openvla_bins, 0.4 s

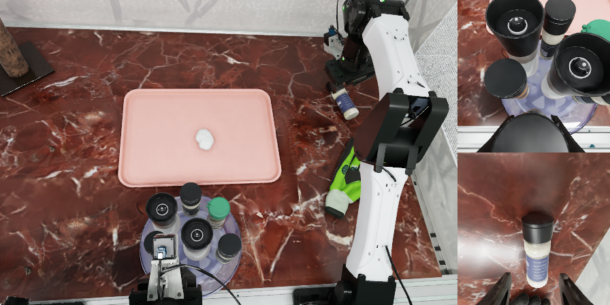R 296 -171 829, 13 36 92, 93 -36 1, 51. L -97 203 548, -9 -28 96, 100 -3 9, 38. Camera 711, 10 -44 -89

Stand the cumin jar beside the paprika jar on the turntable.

128 127 128 129 128 128 140 128 128 128 128 128 127 0
